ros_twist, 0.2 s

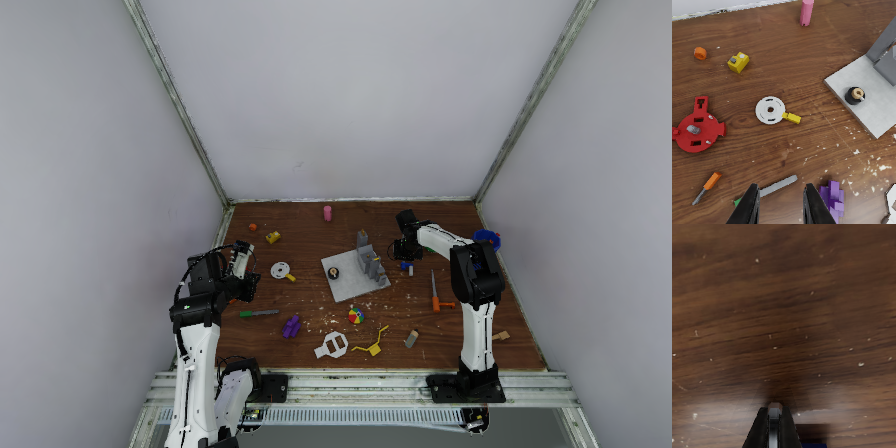R 439 -198 17, 23 -5 -97, -18 -98 1, 8. L 241 298 238, 69 -22 -69, -28 -96 2, 31. Camera -130 49 910, 64 2 -77, 0 -100 -2

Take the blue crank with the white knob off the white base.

right_twist: {linear: {x: 0.000, y: 0.000, z: 0.057}, angular: {x: 0.00, y: 0.00, z: 0.00}}
right_gripper: {position: 0.000}
left_twist: {linear: {x: 0.036, y: -0.047, z: 0.125}, angular: {x: -0.18, y: -0.07, z: -0.17}}
left_gripper: {position: 0.032}
